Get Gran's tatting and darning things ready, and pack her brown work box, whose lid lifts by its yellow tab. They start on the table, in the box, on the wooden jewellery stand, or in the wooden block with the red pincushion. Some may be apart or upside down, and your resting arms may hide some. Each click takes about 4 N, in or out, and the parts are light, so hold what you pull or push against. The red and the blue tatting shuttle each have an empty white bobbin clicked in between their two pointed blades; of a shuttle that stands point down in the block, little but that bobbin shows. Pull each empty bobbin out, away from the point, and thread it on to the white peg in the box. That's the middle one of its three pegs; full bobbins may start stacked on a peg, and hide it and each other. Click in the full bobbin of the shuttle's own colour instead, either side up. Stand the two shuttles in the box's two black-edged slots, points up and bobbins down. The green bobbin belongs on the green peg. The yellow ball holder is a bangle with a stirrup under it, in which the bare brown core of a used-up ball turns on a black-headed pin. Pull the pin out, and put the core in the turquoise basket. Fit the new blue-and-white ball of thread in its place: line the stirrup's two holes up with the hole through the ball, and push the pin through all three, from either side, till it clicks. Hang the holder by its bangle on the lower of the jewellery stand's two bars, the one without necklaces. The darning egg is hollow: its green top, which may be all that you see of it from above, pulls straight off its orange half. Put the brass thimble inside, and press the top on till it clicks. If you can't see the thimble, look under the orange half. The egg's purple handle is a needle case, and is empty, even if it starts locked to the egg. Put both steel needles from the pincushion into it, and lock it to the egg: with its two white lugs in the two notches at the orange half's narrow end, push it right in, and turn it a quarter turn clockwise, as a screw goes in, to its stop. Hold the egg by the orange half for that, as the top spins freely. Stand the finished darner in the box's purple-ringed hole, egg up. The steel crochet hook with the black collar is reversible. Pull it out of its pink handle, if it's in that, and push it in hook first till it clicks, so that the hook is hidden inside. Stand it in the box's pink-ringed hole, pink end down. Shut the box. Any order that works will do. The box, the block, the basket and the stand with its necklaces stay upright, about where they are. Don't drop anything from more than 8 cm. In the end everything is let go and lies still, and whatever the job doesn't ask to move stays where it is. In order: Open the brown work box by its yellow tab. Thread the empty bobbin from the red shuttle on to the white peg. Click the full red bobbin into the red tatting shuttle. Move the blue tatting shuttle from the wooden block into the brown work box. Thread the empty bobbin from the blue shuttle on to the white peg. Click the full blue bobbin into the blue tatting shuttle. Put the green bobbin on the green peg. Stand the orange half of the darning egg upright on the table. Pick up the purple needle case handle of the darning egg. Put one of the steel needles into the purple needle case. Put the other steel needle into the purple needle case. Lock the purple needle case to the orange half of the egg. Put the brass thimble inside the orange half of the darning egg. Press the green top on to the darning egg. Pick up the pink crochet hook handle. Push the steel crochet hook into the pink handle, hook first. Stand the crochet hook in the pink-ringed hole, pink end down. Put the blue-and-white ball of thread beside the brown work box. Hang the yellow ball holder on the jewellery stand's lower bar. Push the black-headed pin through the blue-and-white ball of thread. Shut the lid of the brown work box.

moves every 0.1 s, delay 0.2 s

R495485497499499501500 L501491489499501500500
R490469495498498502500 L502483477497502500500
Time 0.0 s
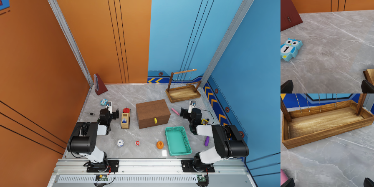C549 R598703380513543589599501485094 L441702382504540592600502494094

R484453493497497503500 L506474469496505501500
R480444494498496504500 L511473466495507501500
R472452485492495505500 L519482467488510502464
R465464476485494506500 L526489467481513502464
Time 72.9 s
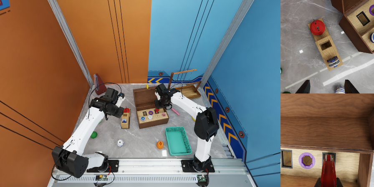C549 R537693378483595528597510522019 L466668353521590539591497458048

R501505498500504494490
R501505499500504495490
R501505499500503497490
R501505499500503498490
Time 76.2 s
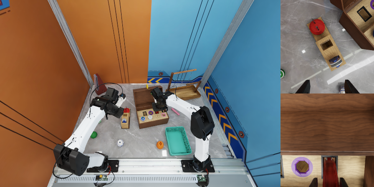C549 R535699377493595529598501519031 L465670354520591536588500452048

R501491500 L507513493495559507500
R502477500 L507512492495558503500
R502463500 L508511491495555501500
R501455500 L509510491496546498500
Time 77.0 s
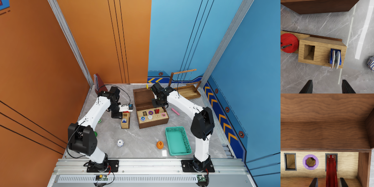C549 R534688379491595531598503519030 L467684355524597504512501401041

R505494495 L509508492497506497500
R503493498 L508501495498504497500
R502493499 L507500493498503497500
R502493499 L507500492497503497500
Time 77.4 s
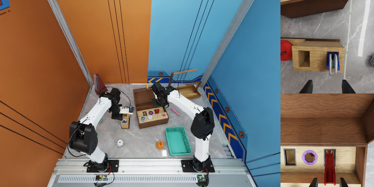C549 R535687377493595529598501519030 L467688354525597501503501400041

R502493500 L507500491496502497500
R502493500 L507499492496502497500
R502493500 L507499492496502497500
R502493500 L507499492496502497500
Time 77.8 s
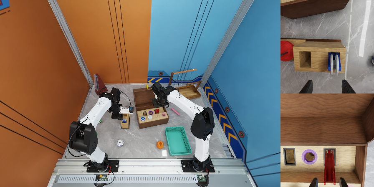C549 R535687377493596529598501519030 L467688354525597502503501400041

R502493500 L507499492496502497500
R502493500 L507499492497502497500
R501495500 L505499493497502498500
R502497500 L503499494
R502498500 L502499494
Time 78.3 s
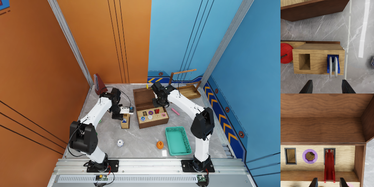C549 R535686377493595529598501519030 L469688354527596501502500400041

R501498500 L501499495
R501498501 L501499495
R501498501 L501499495
R501498501 L501499495
R501498501 L501499495
R501498501 L501499496
R501498501 L501499497
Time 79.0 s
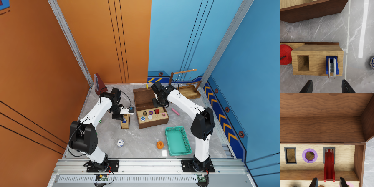C549 R535686377493596529598501519030 L469688353527596500501500400041

R501498501
R501498501
R501498500
hold
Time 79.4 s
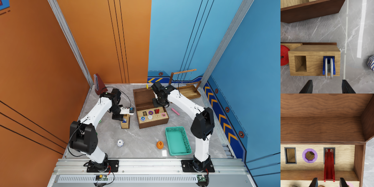C549 R535685377493596529598501519030 L469688352527596498501498400041

hold
R508485490494502507500 L503507500
R515471480488503514500 L506516500499499499500
R521453466483504525505 L508524499
R525439455481505532505 L508529499498498500500
R524431442480506542507 L506521502
R520431433480505548500 L504512505
